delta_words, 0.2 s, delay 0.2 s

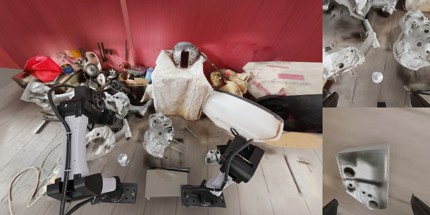R 366 862 334, -1 98 21, 5 21 -98, 92. L -297 525 405, 3 88 48, 100 -1 -4, 92. Camera 943, -2 74 68, 100 3 0

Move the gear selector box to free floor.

R right 5 down 28 away 19 ccw 1
